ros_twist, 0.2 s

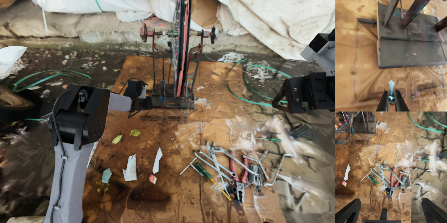R 275 -293 462, 47 0 -88, 2 -100 1, 92. L 578 116 105, 63 -27 -73, -11 -96 26, 11. Camera 52 5 711, 61 0 -79, 1 -100 0

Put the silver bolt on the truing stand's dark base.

right_twist: {linear: {x: 0.000, y: 0.000, z: 0.000}, angular: {x: 0.00, y: 0.00, z: 0.00}}
right_gripper: {position: 0.092}
left_twist: {linear: {x: 0.102, y: -0.067, z: -0.022}, angular: {x: -0.01, y: -0.16, z: -0.55}}
left_gripper: {position: 0.006}
